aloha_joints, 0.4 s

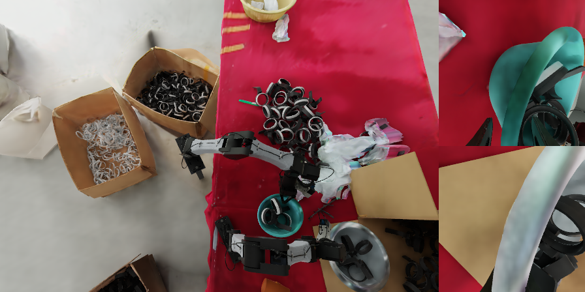R joints -29 97 49 3 4 -87, 371 -450 77, 58 -40 -71, 60 -38 70, 21. L joints -42 138 117 -61 40 -7, 299 -178 76, -34 -55 -76, -48 -59 65, 43. Camera 0 -114 1103, 13 27 -95, 90 -44 0
[-0.725, 2.400, 2.045, -1.071, 0.694, -0.124, 0.47, -0.509, 1.701, 0.861, 0.045, 0.071, -1.526, 0.23]

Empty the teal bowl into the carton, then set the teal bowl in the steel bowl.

[-0.725, 2.400, 2.044, -1.068, 0.697, -0.123, 0.00, -0.509, 1.701, 0.861, 0.045, 0.071, -1.526, 0.00]
